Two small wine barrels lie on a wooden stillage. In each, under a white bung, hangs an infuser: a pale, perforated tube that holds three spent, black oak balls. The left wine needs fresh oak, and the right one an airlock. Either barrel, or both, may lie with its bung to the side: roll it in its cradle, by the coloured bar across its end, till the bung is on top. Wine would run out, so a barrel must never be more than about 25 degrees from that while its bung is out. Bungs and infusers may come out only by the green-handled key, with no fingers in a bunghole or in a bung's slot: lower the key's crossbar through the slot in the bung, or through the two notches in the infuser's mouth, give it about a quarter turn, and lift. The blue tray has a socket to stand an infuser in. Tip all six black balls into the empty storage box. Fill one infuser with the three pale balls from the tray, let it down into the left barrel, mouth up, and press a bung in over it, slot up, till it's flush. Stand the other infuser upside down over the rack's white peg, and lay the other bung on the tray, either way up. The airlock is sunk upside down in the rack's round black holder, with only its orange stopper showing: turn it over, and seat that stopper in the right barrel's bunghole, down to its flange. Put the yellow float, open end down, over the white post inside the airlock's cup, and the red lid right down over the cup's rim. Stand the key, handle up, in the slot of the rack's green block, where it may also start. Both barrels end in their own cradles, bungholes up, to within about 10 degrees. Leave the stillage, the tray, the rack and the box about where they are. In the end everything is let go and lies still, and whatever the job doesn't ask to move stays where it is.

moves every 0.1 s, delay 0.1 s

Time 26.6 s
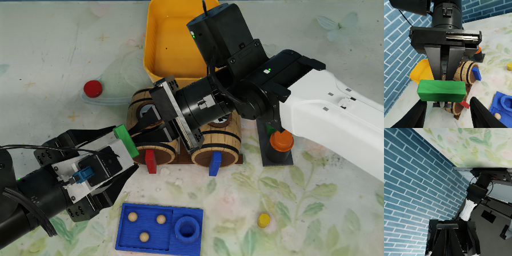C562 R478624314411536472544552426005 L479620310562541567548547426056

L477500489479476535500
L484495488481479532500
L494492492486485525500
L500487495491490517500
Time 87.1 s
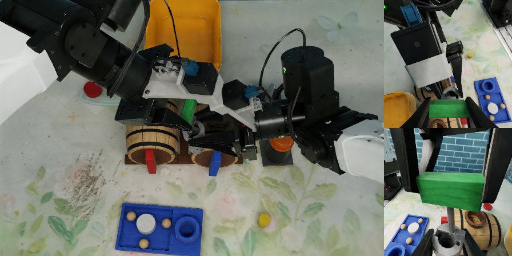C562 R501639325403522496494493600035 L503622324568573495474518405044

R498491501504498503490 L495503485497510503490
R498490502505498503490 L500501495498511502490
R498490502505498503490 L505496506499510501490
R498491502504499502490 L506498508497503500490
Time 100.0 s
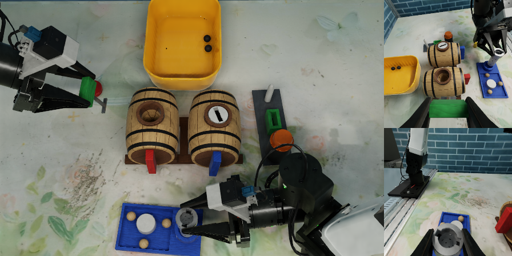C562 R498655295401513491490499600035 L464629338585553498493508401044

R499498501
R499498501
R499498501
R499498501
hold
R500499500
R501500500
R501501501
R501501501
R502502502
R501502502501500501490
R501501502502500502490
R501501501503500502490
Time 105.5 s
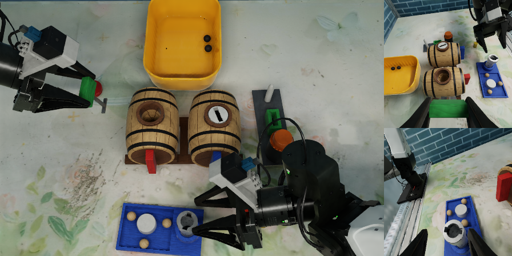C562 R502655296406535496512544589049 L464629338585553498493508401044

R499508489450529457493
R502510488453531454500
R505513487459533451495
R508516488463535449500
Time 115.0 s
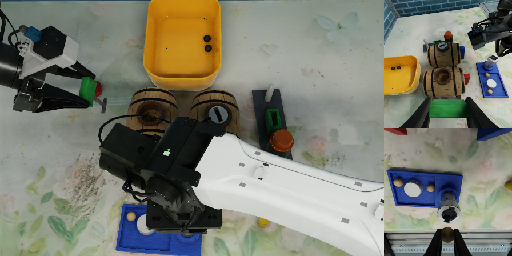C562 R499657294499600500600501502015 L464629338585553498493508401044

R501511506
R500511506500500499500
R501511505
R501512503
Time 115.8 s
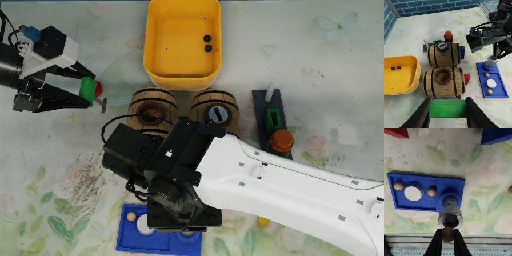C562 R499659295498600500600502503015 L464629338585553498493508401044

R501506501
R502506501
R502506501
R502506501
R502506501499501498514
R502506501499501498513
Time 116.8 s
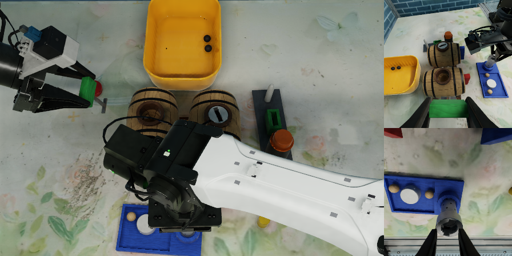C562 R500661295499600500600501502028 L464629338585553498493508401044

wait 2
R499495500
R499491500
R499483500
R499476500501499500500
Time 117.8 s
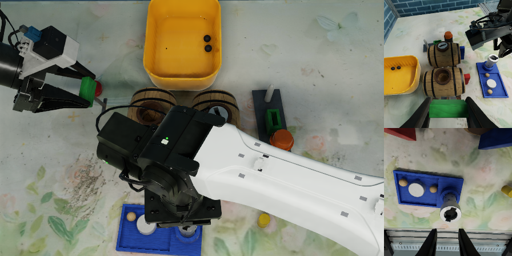C562 R499653296499600500600501509028 L464629338585553498493508401044

R484441508508453505500
R496437502510442504500
R507458494508434496500
R509479492506430491500
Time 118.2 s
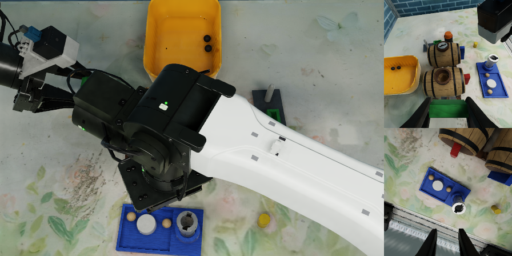C562 R492634300489599506582506556028 L464629338585553498493508401044

R502516495500433485500
R493547498496436481500
R489570500491445479500
R490577499488452479500
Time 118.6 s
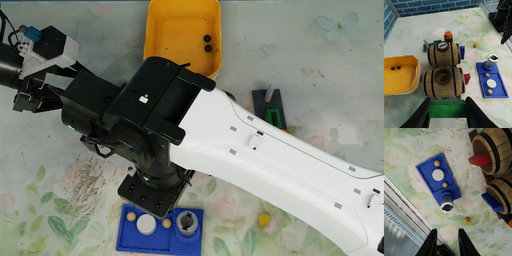C562 R492645300505600499536499593028 L464629338585553498493508401044

R492567499488462484500
R493556499489470488500
R492539500493480493500
R489528501496487497500
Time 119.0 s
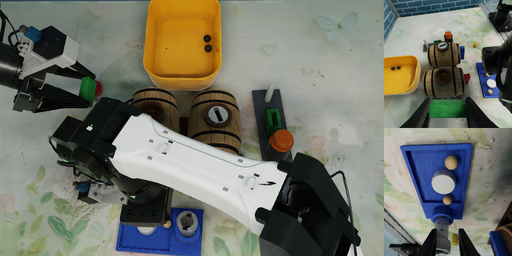C562 R490667300523597490508508599028 L464629338585553498493508401044

R491513499498492500500
R493503498500495501500
R495497497500497502500
R495496497500497502500
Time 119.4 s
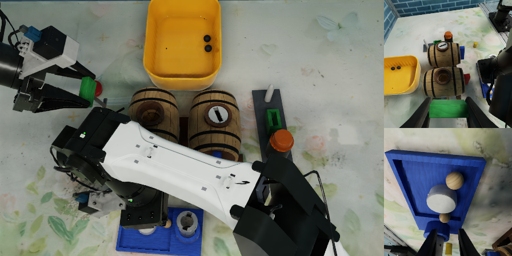C562 R489673301526596489501511599028 L464629338585553498493508401044

R496496497
R496496497
R496496497
R497496498
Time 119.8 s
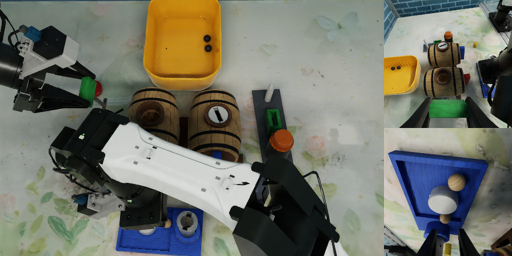C562 R489673300526596490499511599028 L464629338585553498493508401044

R498496500
R499497501
R500497501
R501498501
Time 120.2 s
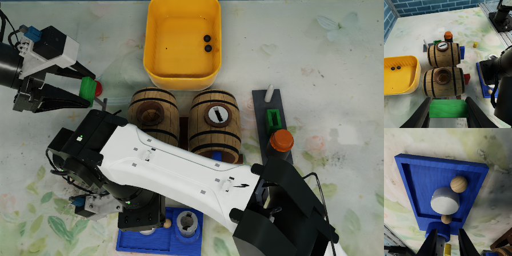C562 R488672300525596490498511599028 L464629338585553498493508401044

R501498500
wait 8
R500501500
R499505501501501501500
R501509499
R502514498500501500500
R501513499
R498511500
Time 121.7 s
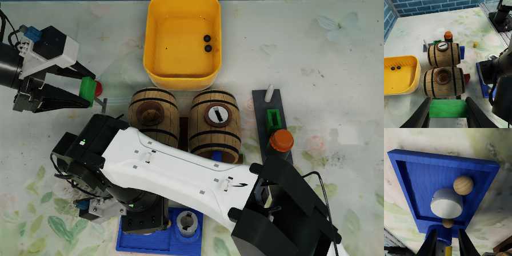C562 R489675299527596489498512599028 L464629338585553498493508401044

R499511500
R499509500
R499507500501501501500
R499506501
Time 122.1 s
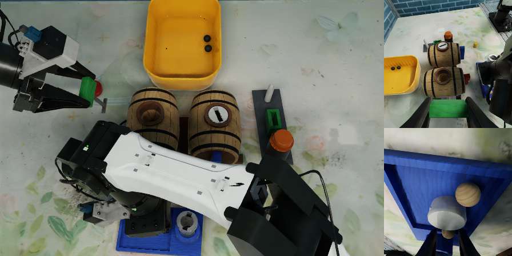C562 R490678299527596489498512599028 L464629338585553498493508401044

R499504501
R500503500
hold
hold
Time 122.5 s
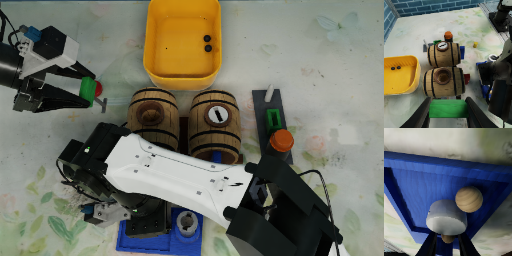C562 R490680299527596489498512599028 L464629338585553498493508401044

hold
hold
hold
hold
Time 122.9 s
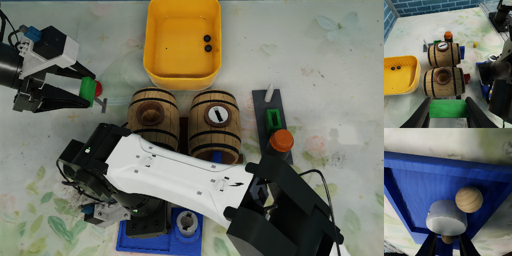C562 R490680299527596489498511599028 L464629338585553498493508401044

hold
hold
R500501500500500500482
R500501500500500500482
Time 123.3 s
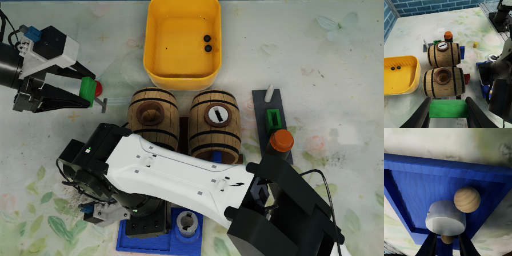C562 R490680299526596490499511599020 L464629338585553498493508401044

R500500500500499500490
R500500500500499500495
R500500500500499500495
R500500500500500500495
R500500500500500500505
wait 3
R499496500
R498492500
R497483501
R495475502
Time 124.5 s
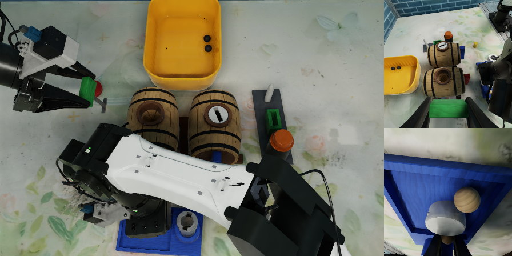C562 R490679299526596490499511599015 L464629338585553498493508401044

R489473505502500504500
R486477506503500507500
R485475506505500511500
R481466508507500515500
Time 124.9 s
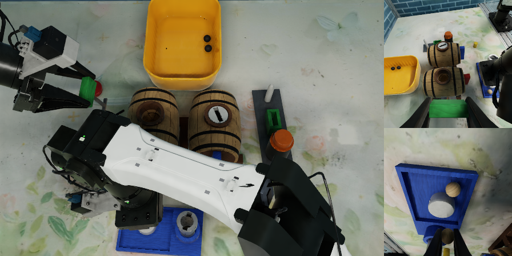C562 R486672301520598493498508600015 L464629338585553498493508401044

R479444510510499522500
R481430510512499525500
R496420503511498523500
R508416497509497520500
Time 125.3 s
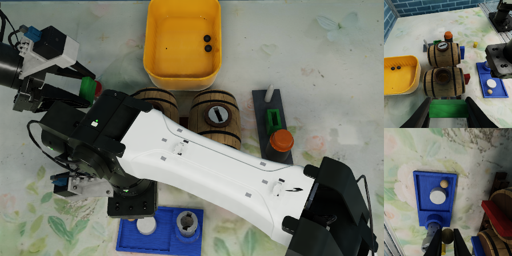C562 R482654304500600503498497600015 L464629338585553498493508401044

R540444484500497504500
R568473473492498488500
R556525478490499484500
R530559490492499489500
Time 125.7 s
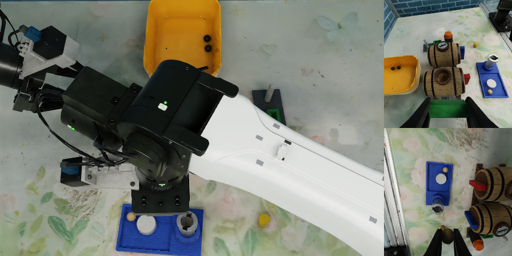C562 R494633298492599507496492600015 L464629338585553498493508401044

R510568497495499495500
R497560502498499501500
R490535504500500506500
R489518505501500507500
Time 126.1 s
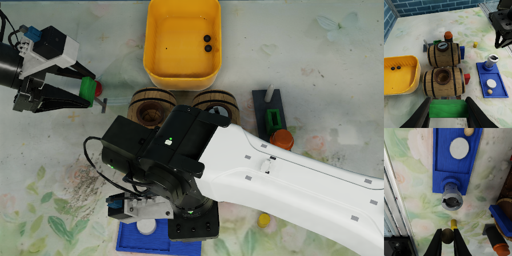C562 R504655294507600499495501600015 L464629338585553498493508401044

R489505505501500507500
R491501504500500505500
R493501503499500504500
R494502502
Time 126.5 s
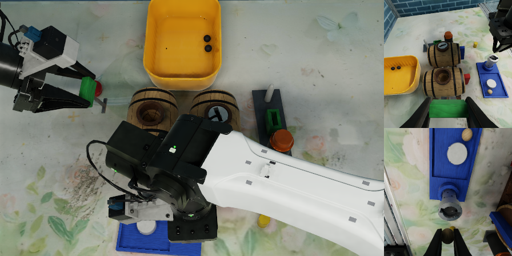C562 R503656295503600501496499600015 L464629338585553498493508401044

R495502501
R496502501
R496502501
R498502501
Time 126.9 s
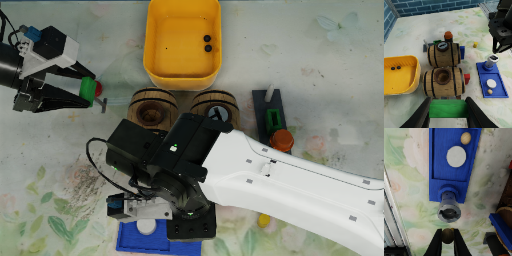C562 R502656295501600501496499600015 L464629338585553498493508401044

R498502500
R499502500
hold
hold
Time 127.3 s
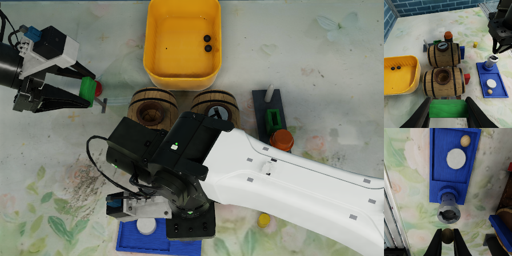C562 R501656295500600500496500600015 L464629338585553498493508401044

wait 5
R499503500
R498504501
R496507501
R494509501
R493509502
R493508502
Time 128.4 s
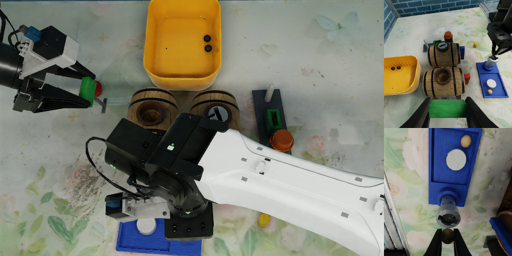C562 R501658296500600500496500600015 L464629338585553498493508401044

R495506501
R497505500
R498504499
R500504499
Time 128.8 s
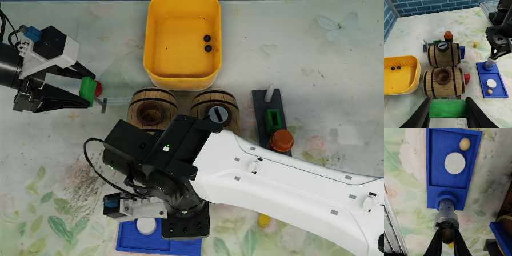C562 R499660296500600500496500600015 L464629338585553498493508401044

R501504498
R502503498
R502503498
R502503498
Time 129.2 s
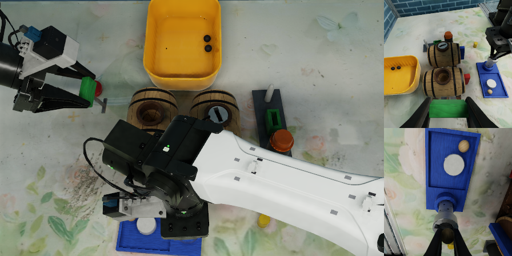C562 R499660296500600500496500600015 L464629338585553498493508401044

R502502498
hold
R500500500500500500514
R500500500501500500513
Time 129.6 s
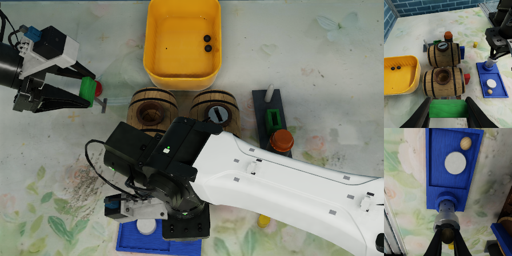C562 R500661296500600500496500600019 L464629338585553498493508401044

R500500500501500500509
hold
hold
hold
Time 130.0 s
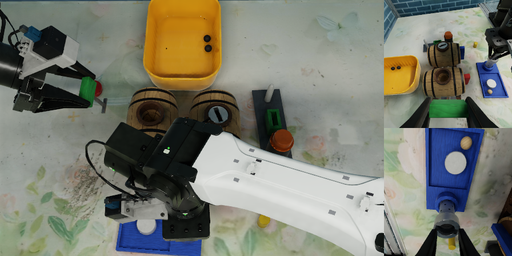C562 R500661296500600500496500600028 L464629338585553498493508401044

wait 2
R500494501
R499490501
R499483501501502500500
R499475501501504500500
R493476504503513501500
R488480505504521502500
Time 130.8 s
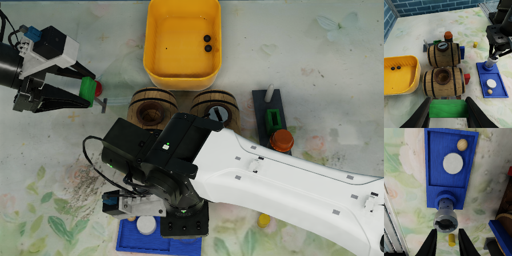C562 R499657297499600501500499600028 L464629338585553498493508401044

R474494507506530504500
R461506510507537506500
R449526511507537507500
R442538512507535509500
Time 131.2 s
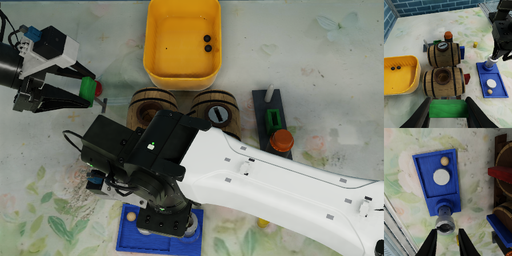C562 R492656298497600507525494597028 L464629338585553498493508401044

R449540511506527509500
R456535510506521509500
R468521509505514508500
R476511509504508506500
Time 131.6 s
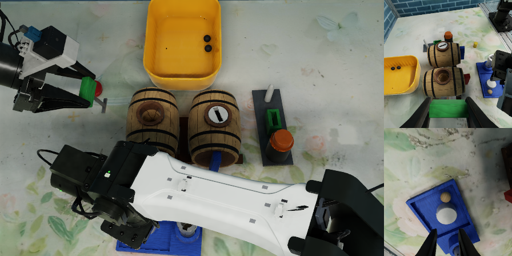C562 R480670299496599511548492587028 L464629338585553498493508401044

R482503508504505505500
R487500507503502504500
R490500505503501503500
R492500504
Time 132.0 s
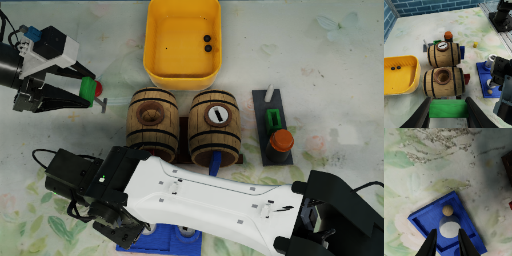C562 R477672300493599513553492584028 L464629338585553498493508401044

R493500504
R494500503
R495500503
R495500502
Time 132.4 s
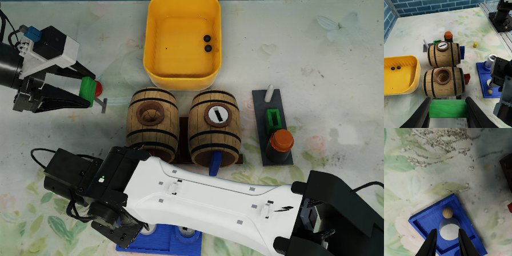C562 R476672301492599515553492584028 L464629338585553498493508401044

R497500502
R498500501
hold
hold
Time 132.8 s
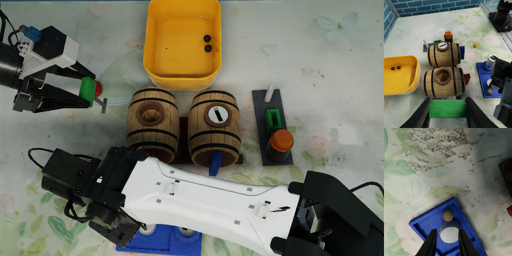C562 R475672301492598516553491584028 L464629338585553498493508401044

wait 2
R500502500
R499503501
R499508502
R498512502
R499513502
R500513502
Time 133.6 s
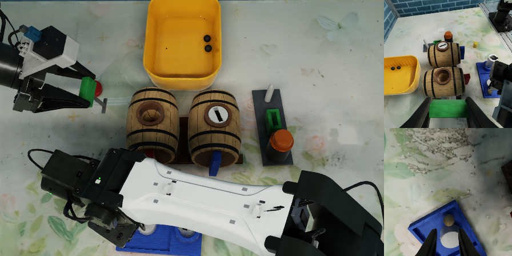C562 R473674302491598516553491584028 L464629338585553498493508401044

R502512502
R504512501
R506513501
R507515501
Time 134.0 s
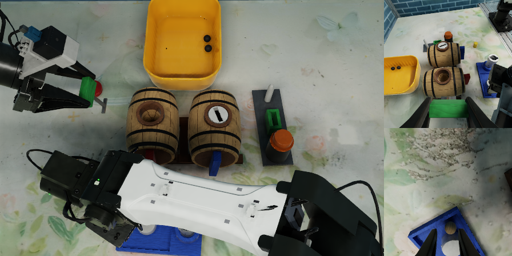C562 R472675302490598516554492584028 L464629338585553498493508401044

R507515501
R507515501499500497500
R508512501
R508510501
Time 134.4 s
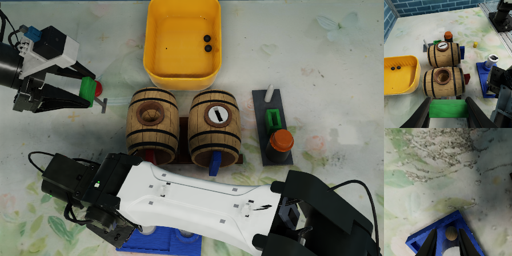C562 R472677302490598516554491584028 L464629338585553498493508401044

R508508501
R508508500
R509508500
R509508501
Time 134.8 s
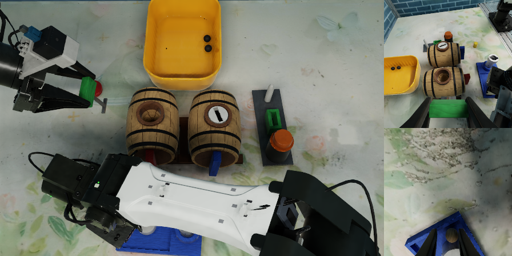C562 R472678302490598516554491584028 L464629338585553498493508401044

R508506500
R506505499
R506505498
R506505498
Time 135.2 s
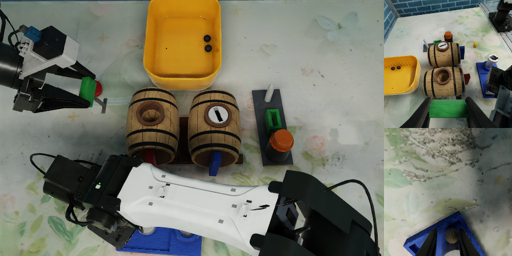C562 R472678302490598516553491584028 L464629338585553498493508401044

R506505498
R506505498
R506505498499500498482
R506505498499500498482
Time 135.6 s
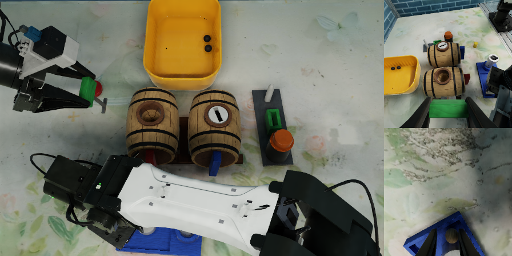C562 R472679302490598516553492584020 L464629338585553498493508401044

R506504500499500497490
R507504501499500497495
R506504501499500497495
R505504501499500498495
R505504501500500498505
R505504501
R505503501
R505503501
R505504501
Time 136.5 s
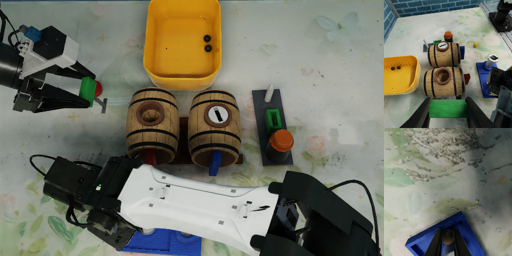C562 R472679302489598516553492585015 L464629338585553498493508401044

R505504501
R505504501
R505503501
R505504501
R505504501
R505503501
R505504501
R505504501
R504499501
R504495501
R504486500
R504477500
R505471498499500499500
R499464497499499502500
R502458495498498505500
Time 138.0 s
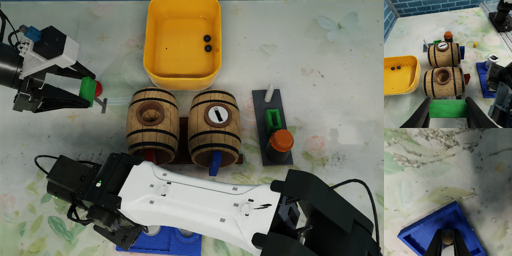C562 R477678301497599514553490584015 L464629338585553498493508401044

R507452493497498506500
R523439489495498505500
R537430484492497504500
R546434481491498502500
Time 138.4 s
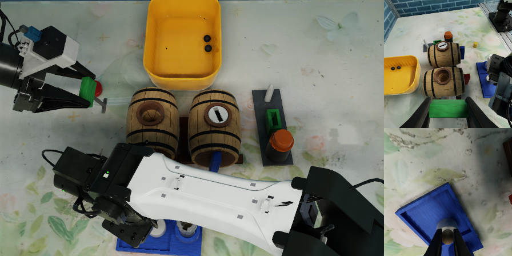C562 R483671300499599511552491585015 L464629338585553498493508401044

R550444480490499501500
R541467481492499500500
R531485484493500501500
R515491487495499502500
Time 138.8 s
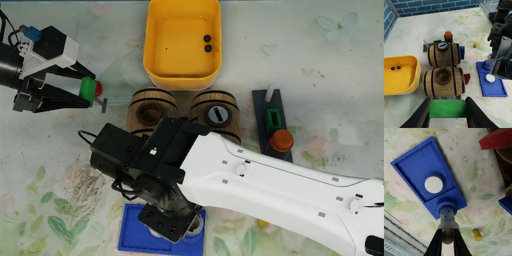C562 R499659297503600504553495585015 L464629338585553498493508401044

R502488492497499505500
R494484495499499507500
R493484495499499507500
R494484495499500507500
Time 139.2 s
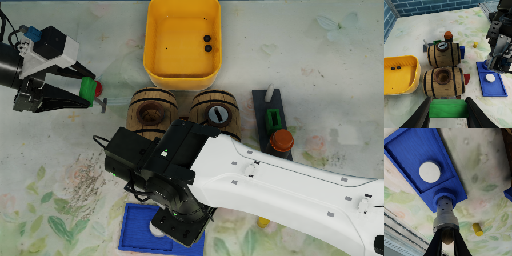C562 R503661296506600501552496585015 L464629338585553498493508401044

R494484495499500506500
R494484496500500506500
R495487498500500505500
R495491499500500503500
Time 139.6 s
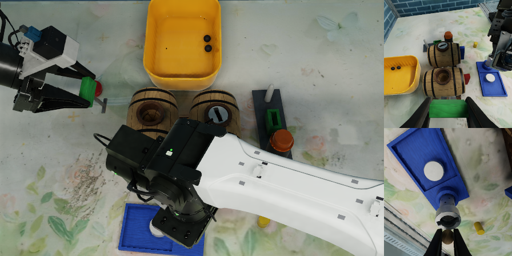C562 R502659294503600500552499585015 L464629338585553498493508401044

R496496500
R496498500
R496499501
R497500502
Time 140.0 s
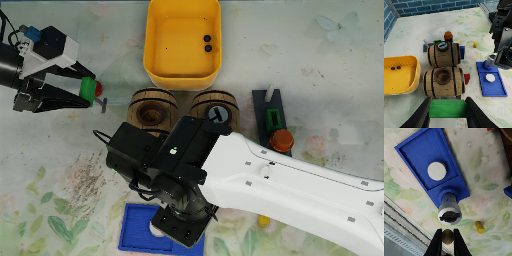C562 R502657294500600500552500585015 L464629338585553498493508401044

R499501502
R500502501
R500503500
R500502500
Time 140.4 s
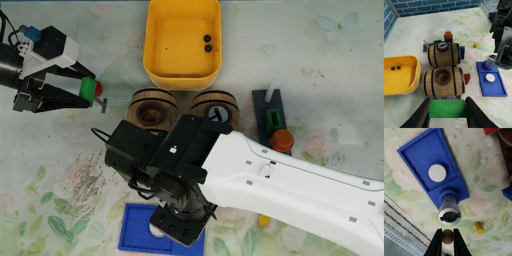C562 R501656294500600500552500585015 L464629338585553498493508401044

R500502500
R500502500
R500503500
R501503501
R501503501
R500504501
R498504502
R497506503
R495508505
R494507505501499502500
